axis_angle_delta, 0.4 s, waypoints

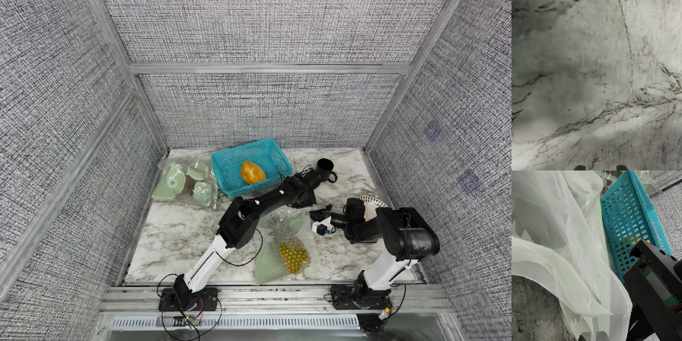R 300 -158 75, 39 89 -25, 56 -2 83, 4. L 362 -157 59, 28 -34 -90, 1 -93 36, 20. Camera -121 66 887, 63 0 -78, -1 -100 0

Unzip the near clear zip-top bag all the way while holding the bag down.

right position: 0.2 -0.1 0.1; rotation: -0.28 -0.77 -0.57 0.8; gripper: 0.0
left position: -1.8 -1.2 1.0; rotation: -0.75 0.56 -0.35 4.2; gripper: 1.9
